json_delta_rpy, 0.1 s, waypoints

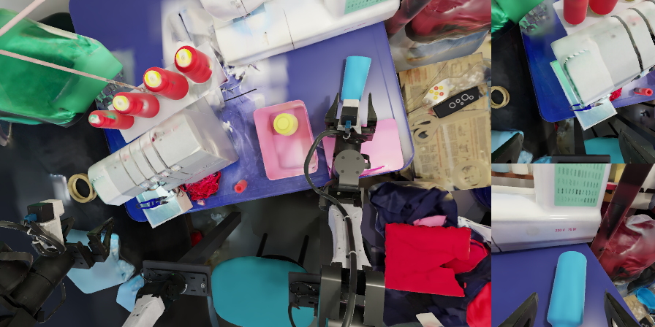R 523 -274 87, 96 -13 -26, -10 -99 14, 63. L 271 271 309, 46 1 -89, 1 -100 0, 92. Camera 449 -199 839, -10 24 -97, -3 -97 -24

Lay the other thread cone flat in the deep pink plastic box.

{"right": {"position": {"x": -24.7, "y": 16.3, "z": 59.3}, "rotation": {"roll": 0.9, "pitch": 1.9, "yaw": 3.0}}, "left": {"position": {"x": 0.1, "y": 0.0, "z": 0.1}}}
